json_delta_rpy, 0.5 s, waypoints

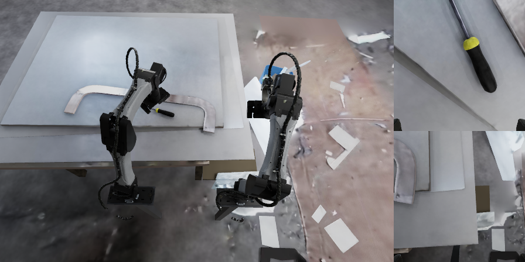R 277 -293 308, 49 1 -87, 0 -100 -1, 93. L 395 156 162, 18 6 -98, 72 -69 8, 93. Camera -181 -32 989, 47 -1 -88, 2 -100 2

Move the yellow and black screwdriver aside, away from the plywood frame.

{"left": {"position": {"x": 38.2, "y": -53.5, "z": -66.7}, "rotation": {"roll": -3.4, "pitch": 10.7, "yaw": 25.4}}}
